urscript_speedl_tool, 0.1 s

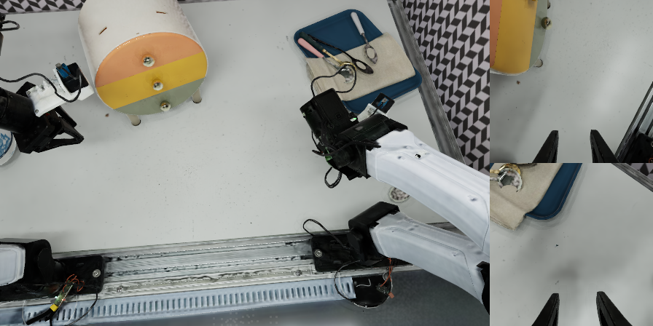R 218 639 334, 35 80 48, 77 4 -63, 39. L -311 527 307, 37 90 22, 54 -1 -84, 31. Camera 713, -1 91 42, 100 1 0

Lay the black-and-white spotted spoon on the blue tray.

speedl(in_tool([0.057, 0.113, 0.030, -0.17, -0.22, 0.31]), a=5) # right
rq_move(146) # right
speedl(in_tool([0.000, 0.000, 0.000, 0.00, 0.00, 0.00]), a=5) # left
rq_move(169) # left
